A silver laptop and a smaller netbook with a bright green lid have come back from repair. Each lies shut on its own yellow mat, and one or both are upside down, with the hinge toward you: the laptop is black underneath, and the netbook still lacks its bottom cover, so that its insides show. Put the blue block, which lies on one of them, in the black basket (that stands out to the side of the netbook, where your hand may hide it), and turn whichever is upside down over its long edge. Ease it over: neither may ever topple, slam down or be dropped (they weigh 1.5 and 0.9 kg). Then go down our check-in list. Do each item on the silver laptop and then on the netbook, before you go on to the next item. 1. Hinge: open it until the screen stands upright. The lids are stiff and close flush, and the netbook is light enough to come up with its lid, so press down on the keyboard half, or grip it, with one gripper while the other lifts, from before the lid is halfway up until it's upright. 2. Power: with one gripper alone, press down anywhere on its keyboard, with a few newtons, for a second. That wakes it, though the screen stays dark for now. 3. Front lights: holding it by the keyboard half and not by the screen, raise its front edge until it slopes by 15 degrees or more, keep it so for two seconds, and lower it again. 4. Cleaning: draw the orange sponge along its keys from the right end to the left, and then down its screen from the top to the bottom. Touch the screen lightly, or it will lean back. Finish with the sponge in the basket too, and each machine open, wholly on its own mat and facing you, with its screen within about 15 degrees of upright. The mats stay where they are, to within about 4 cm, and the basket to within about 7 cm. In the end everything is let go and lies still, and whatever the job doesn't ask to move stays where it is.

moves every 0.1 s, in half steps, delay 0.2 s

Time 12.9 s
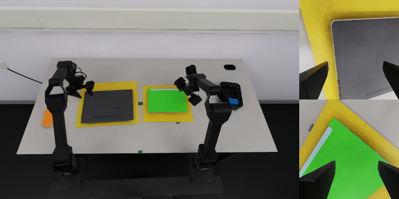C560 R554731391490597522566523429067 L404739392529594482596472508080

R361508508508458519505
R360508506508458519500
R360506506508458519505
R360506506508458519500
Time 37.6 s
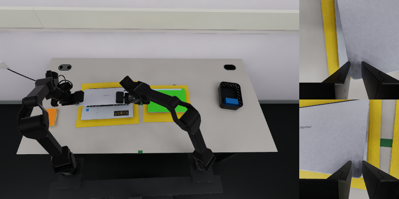C560 R477718374471590533596527511018 L401718368527595517596472503018

R489494496 L508500500
R487492496 L508500500
R489494496 L508500500
R487492496 L508500500
R500498500500500500500 L498502498500500500500
R511504504501502496500 L487504498499498506500
R515498505 L484498499
R518490509 L482492504
R521480492506496499500 L481480487504500501500
R519474472510492498500 L485474468509502504500
R514478456520486498494 L499474455520504508494
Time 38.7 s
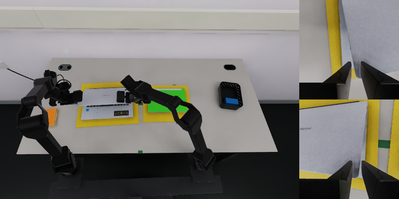C560 R480716374471590534596526511017 L398716367525595518596474503016

R511484455526482499494 L515478452527504511494
R491524463535476499494 L556500464540506514494
R469558476538472498500 L591520474546506517500
R458576482542470498500 L610530480548506517500
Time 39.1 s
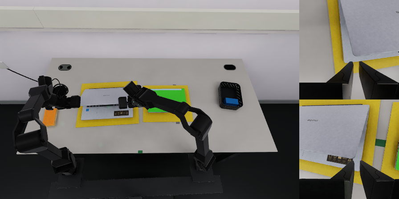C560 R481714366466583545593523528010 L402712359519592535598481495010

R455578480544470497500 L608528480548506517500
R460576482542472498500 L582524492539504512492
R464574483538474498500 L560522502528502509493
R472562493528480498493 L527520525515500505500
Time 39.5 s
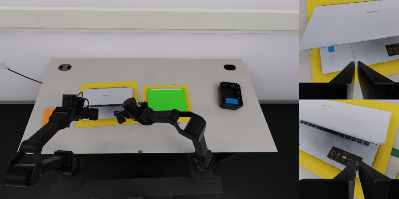C560 R472729362455568559584509553008 L423718355511578561599496487001

R482554500520486498493 L508522539
R490546510510494498500 L496518542
R497542515 L499514535
R498528511 L500508518
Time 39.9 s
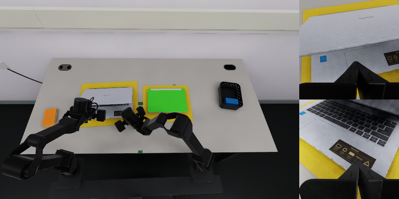C560 R468740362449559563577500563000 L426722362509574567599499487000

R501518504 L499502506
R502512500
R503512495498500498500
R507514494495500497500
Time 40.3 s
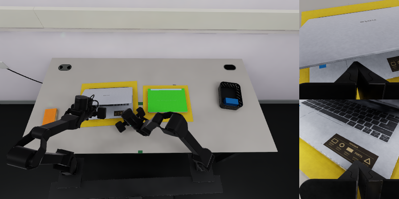C560 R468744363449558563578500563000 L426723364509574566599499487000

R509516494495498495500
R507514494
R507512496
R507512494
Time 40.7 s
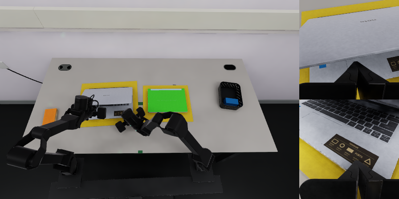C560 R468744363449559562578501563000 L426723364509574566599499487000

R505512495
R505512497
R507512496
R505510495
R505512497
R507512496
R505510495
R505512495
R505510497
R505510497
R507512496 L498480513
R507512496 L497458525
R505512497 L497444537502500500500
R505512495 L499438543
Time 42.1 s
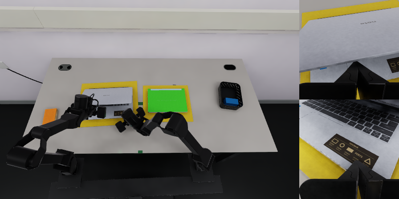C560 R468744363449559562577501563000 L425720366509575565599499487000

R507512494 L496434552
R505512495 L497438554
R507512496 L496444560
R507512496 L494446562
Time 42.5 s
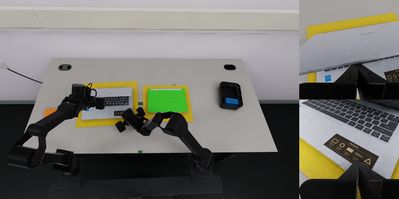C560 R468744363449559562577501563000 L425709375510575566599499487000

R505510497 L497452564
R505512495 L495458566
R505512497 L495464568
R505510497 L496468570
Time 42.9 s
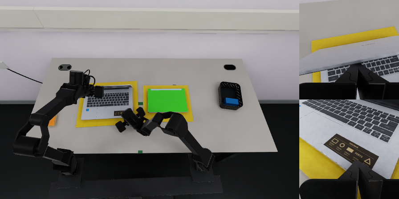C560 R468744363449559562577501563000 L424701388510575566599499487000

R505512497 L496472570
R505512497 L494476571
R505510497 L494484571
R505512495 L495490568
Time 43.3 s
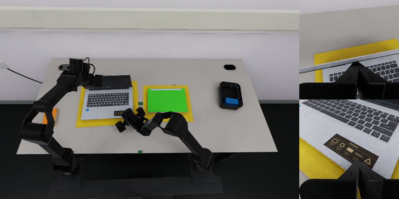C560 R468744363449559562577501563000 L423696401510575566599499487000

R507512494 L496492552
R505512495 L497496535
R505510497 L497498517
R505510497 L499498506
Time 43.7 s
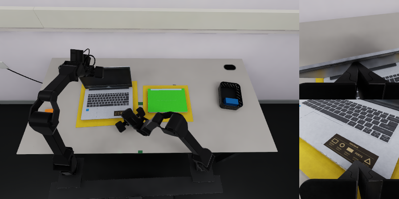C560 R468744363449559562578501563000 L422695412510575566599499487000

R502498500500502500500 L501500494
R497482505503502504500 L503500485
R499466504 L503502467
R502452502 L503500453
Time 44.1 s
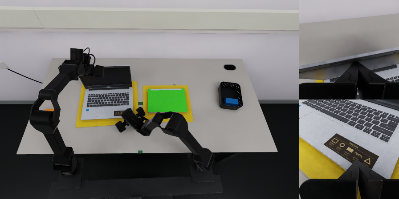C560 R468744363449559562578500563000 L422695411510574566599499487000

R538448505496504501514 L527514443502500498514
R575456505494510501506 L553528440501500496506
R613476512490516502505 L587546446503500493505
R631490512488518502500 L603554453504500491500
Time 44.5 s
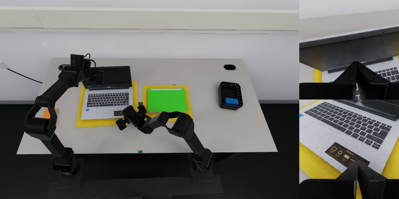C560 R475735364450560563579502561008 L428698401511574567599498486008

R642500516486518503500 L612558457506500489500
R639502513488516502500 L612558459506500489500
R640502515488518502505 L610558459506500491505
R642504514488518502505 L612560457506500491505
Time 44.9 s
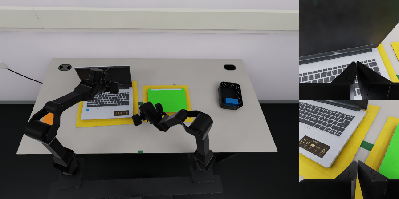C560 R501733367458564564587509549005 L449709392516570569599492486005

R642502514488518502506 L614558457506500489506
R643504512488518502500 L612558457506500489500
R644502514488518502505 L614558459506500489505
R644502514486518503500 L614558457506500489500
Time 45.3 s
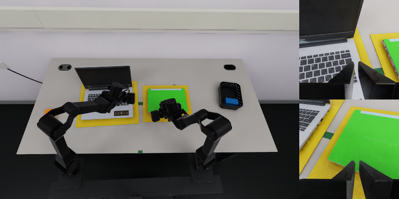C560 R529733370465569564592514536012 L472721383521566572598486485011

R635506512488516502500 L606554460504500491500
R627512511490516502500 L599550464504500491500
R600518508492512502500 L580540472505498493500
R579522507492510502500 L563530477503498493500
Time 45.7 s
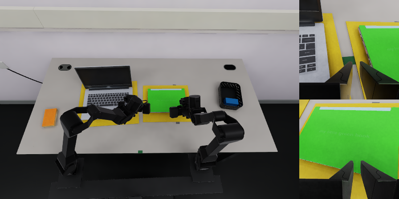C560 R556734372470573562595519523014 L493732375525562574597481483014

R547520503494506501500 L540518486
R529512502 L525512491502500498500
R513506502 L509506496
R504502501 L502502500
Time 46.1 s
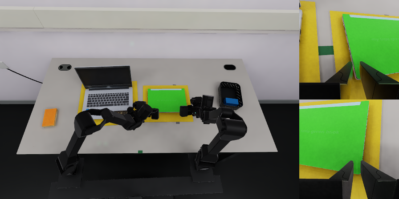C560 R567737373472575560596522517014 L503737371526561575596479484014

hold
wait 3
R499518506 L506516507
R496532511 L511530512500496498500
R498526511500498498500 L508524511
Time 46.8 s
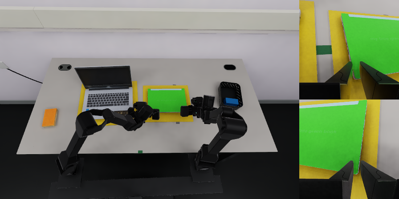C560 R568739373472575560596522518014 L503738372526560576596479484014

R497516507 L509516504
R495516503 L509516504
R494512501 L509512502
R496506501 L506506501
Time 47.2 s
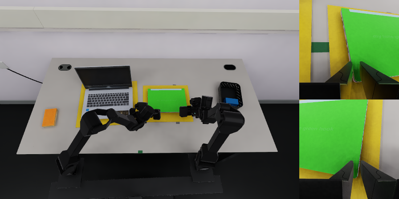C560 R567743375472575560596521519014 L505743373525560576596478486014

R493504497498500502500 L506502501
R494502499 L508500498
R491502498498498502500 L511496496500502498500
R489500496498496502500 L513496495499504496500
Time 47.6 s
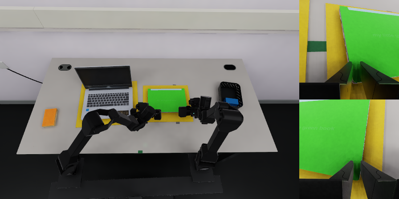C560 R566743375472575560596521519015 L506743374525560576597478486014

R491502496 L513496495499504496500
R489500496499496504500 L515496495499504496500
R487500495499496504500 L517492494499506494500
R487500495499494504500 L519492494499506494500
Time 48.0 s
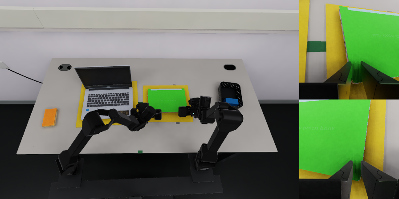C560 R566743375472575560596521519016 L506743374524560576597479486016

R489500496501494504500 L517494494499504494500
R489502496 L516492497499504496500
R489502494 L515494495499504496500
R489502494 L515492495501504496500
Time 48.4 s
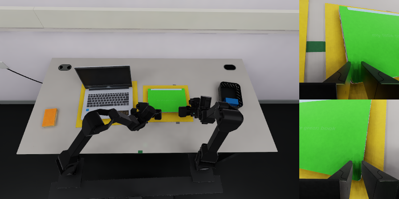C560 R566743375471574560596522519017 L506743374525560576596478486017

R489502496 L515492495501504496500
R489502494 L515494495499504496500
R489500496 L515494495499504496500
R489502494 L515494495499504496500
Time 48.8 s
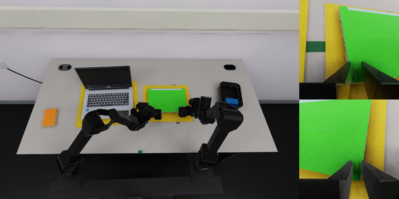C560 R566743375471574560596522519017 L506743374525560576596478486017

R489502496 L515494495501504496500
R489496498496498501500 L515486495499504496500
R490490500494498501500 L515480495495504497500
R488482500488496502500 L518470496489504496500
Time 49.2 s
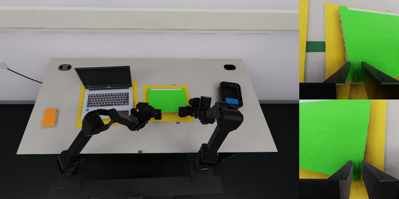C560 R566743375471575560596522519017 L506743374525560576596478486017

R490476502484496503500 L516466499485504495500
R489466504476496503500 L515456503478504494500
R489460506472498504500 L515450503473504495500
R488454511470498502500 L514444507468504494500
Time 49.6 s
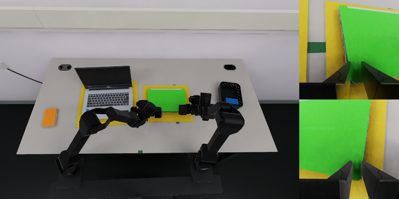C560 R566740376471581550596524516017 L506740374525569569597477488017

R488454513468496502500 L513444512468504494500
R489452516466496503500 L513444514466506495500
R489454518466498503500 L511446516466506495500
R487460517470498502500 L511450516471504496500
